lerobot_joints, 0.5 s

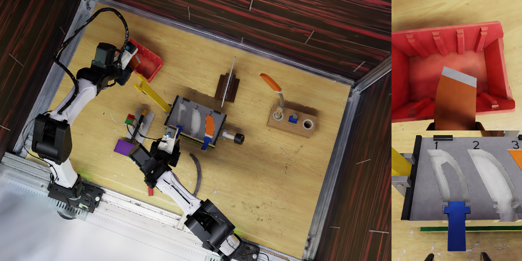R joints 65 109 73 -31 46 58, 283 18 110, 77 -5 -64, -6 -100 0, 37. L joints -1 110 80 -25 10 18, 488 271 114, 56 -18 -81, -35 -94 -4, 31. Camera 69 -144 1469, 20 7 -98, 33 -94 0
{"right_j1.pos": 64.6, "right_j2.pos": 108.7, "right_j3.pos": 72.6, "right_j4.pos": -30.8, "right_j5.pos": 46.0, "right_j6.pos": 58.5, "right_grip.pos": 39, "left_j1.pos": -1.1, "left_j2.pos": 109.6, "left_j3.pos": 79.9, "left_j4.pos": -25.5, "left_j5.pos": 10.2, "left_j6.pos": 17.6, "left_grip.pos": 33}

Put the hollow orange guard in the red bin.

{"right_j1.pos": 64.6, "right_j2.pos": 108.7, "right_j3.pos": 72.6, "right_j4.pos": -30.8, "right_j5.pos": 46.0, "right_j6.pos": 58.5, "right_grip.pos": 40, "left_j1.pos": -6.0, "left_j2.pos": 124.6, "left_j3.pos": 98.7, "left_j4.pos": -24.6, "left_j5.pos": -8.4, "left_j6.pos": 0.4, "left_grip.pos": 0}
